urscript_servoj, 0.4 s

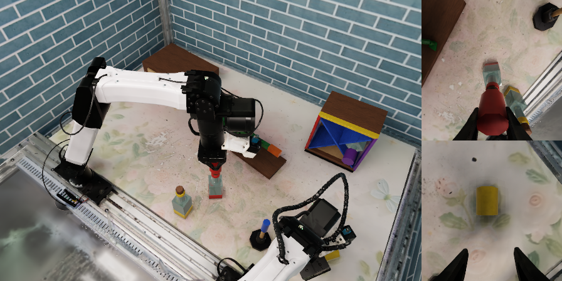R joints -12 46 22 -45 12 24, 163 -373 56, 31 -27 -91, -62 -78 2, 58. L joints -60 118 117 -83 0 0, 202 -59 175, 4 -8 -100, -87 -49 0, 33. Camera -164 -296 817, 51 35 -78, 57 -82 0
servoj([-0.2036, 0.8068, 0.3894, -0.7785, 0.2040, 0.4253]) # right
rq_move(97) # right
servoj([-1.0531, 2.0679, 2.0358, -1.4449, 0.0004, -0.0035]) # left
rq_move(166) # left

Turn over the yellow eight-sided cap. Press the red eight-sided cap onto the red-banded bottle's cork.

servoj([-0.2069, 0.7952, 0.3929, -0.6903, 0.2336, 0.4326]) # right
rq_move(95) # right
rq_move(214) # left
